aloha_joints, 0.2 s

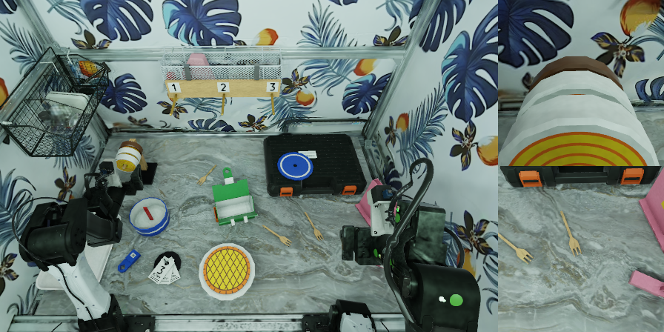R joints -8 44 85 -90 -5 -6, 135 -311 329, 65 0 -76, 0 -100 -1, 94. L joints 18 109 34 76 13 1, 464 359 151, 100 -3 0, -3 -100 0, 88. Camera -127 -58 898, 63 0 -78, -1 -100 0
[0.306, 1.908, 0.592, 1.331, 0.233, 0.020, 0.94, -0.135, 0.763, 1.482, -1.569, -0.079, -0.110, 1.00]

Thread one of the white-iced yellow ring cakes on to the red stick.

[0.296, 1.926, 0.616, 1.336, 0.204, 0.026, 0.93, -0.135, 0.763, 1.482, -1.569, -0.079, -0.110, 1.00]
